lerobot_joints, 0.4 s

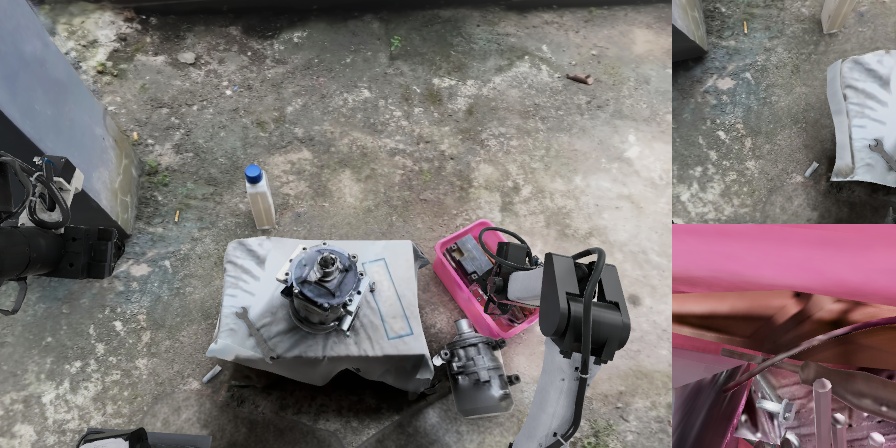R joints -8 139 65 7 13 41, 430 -410 89, 34 -27 -90, -77 -63 -11, 5. L joints 12 77 99 -84 6 12, 274 355 549, 49 1 -87, -1 -100 -2, 92. Camera 37 -3 1085, 49 1 -87, 6 -100 2
{"right_j1.pos": -8.5, "right_j2.pos": 139.5, "right_j3.pos": 65.3, "right_j4.pos": 6.6, "right_j5.pos": 12.8, "right_j6.pos": 41.3, "right_grip.pos": 6, "left_j1.pos": 12.2, "left_j2.pos": 76.5, "left_j3.pos": 98.9, "left_j4.pos": -84.2, "left_j5.pos": 5.6, "left_j6.pos": 12.3, "left_grip.pos": 100}

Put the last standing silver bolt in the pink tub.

{"right_j1.pos": -8.1, "right_j2.pos": 140.5, "right_j3.pos": 66.0, "right_j4.pos": 7.1, "right_j5.pos": 11.0, "right_j6.pos": 41.0, "right_grip.pos": 0, "left_j1.pos": 12.2, "left_j2.pos": 76.5, "left_j3.pos": 98.9, "left_j4.pos": -84.2, "left_j5.pos": 5.6, "left_j6.pos": 12.3, "left_grip.pos": 100}
